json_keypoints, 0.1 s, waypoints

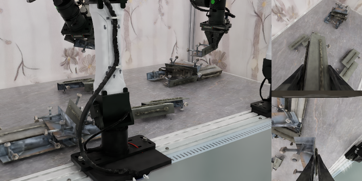R 286 -285 171, 7 -2 -100, -92 -39 -5, 9. L 381 187 215, 36 -56 -75, -80 -60 6, 56. Camera -628 649 401, 80 -51 -30, -54 -84 0
{"right": {"points": [277.9, -281.9, 291.0, 299.4, -279.0, 172.0, 272.6, -290.5, 170.5]}, "left": {"points": [337.6, 254.1, 305.0, 351.0, 164.3, 217.8, 411.5, 210.2, 213.0]}}

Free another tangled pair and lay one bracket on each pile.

{"right": {"points": [296.8, -281.6, 298.3, 313.0, -277.1, 179.1, 295.1, -285.8, 178.0]}, "left": {"points": [309.4, 289.0, 301.6, 342.7, 211.5, 214.5, 368.5, 235.3, 210.3]}}
